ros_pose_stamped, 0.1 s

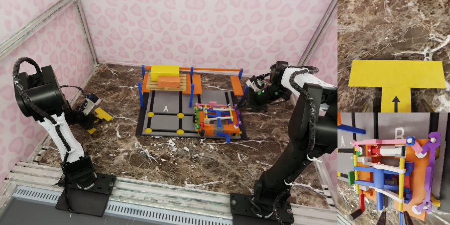R 336 -233 145, 20 55 -81, 10 -83 -55, 18. L 293 390 18, 60 -36 -72, -52 -86 0, 52. Camera -278 -32 746, 67 10 -74, 15 -99 0
right_pose: {position: {x: 0.3358, y: -0.2334, z: 0.1445}, orientation: {x: -0.951, y: -0.018, z: -0.109, w: 0.289}}
right_gripper: {position: 0.0184}
left_pose: {position: {x: 0.2925, y: 0.3905, z: 0.0176}, orientation: {x: 0.893, y: -0.249, z: 0.362, w: 0.099}}
left_gripper: {position: 0.0518}

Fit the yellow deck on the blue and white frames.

right_pose: {position: {x: 0.3358, y: -0.2337, z: 0.1444}, orientation: {x: -0.951, y: -0.018, z: -0.109, w: 0.289}}
right_gripper: {position: 0.0195}
left_pose: {position: {x: 0.2927, y: 0.3907, z: 0.0175}, orientation: {x: 0.893, y: -0.249, z: 0.362, w: 0.098}}
left_gripper: {position: 0.0482}
